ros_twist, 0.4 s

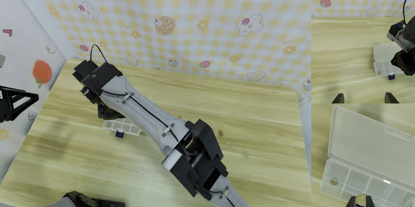R 302 192 63, 7 12 -99, 26 -96 -9, 13. L 260 371 253, 62 -33 -72, -25 -94 22, 49. Camera 101 11 615, 41 10 -91, 11 -99 -6

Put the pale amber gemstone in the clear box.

right_twist: {linear: {x: 0.003, y: 0.011, z: -0.030}, angular: {x: 0.00, y: 0.00, z: 0.00}}
right_gripper: {position: 0.000}
left_twist: {linear: {x: 0.000, y: 0.000, z: 0.000}, angular: {x: 0.00, y: 0.00, z: 0.00}}
left_gripper: {position: 0.048}
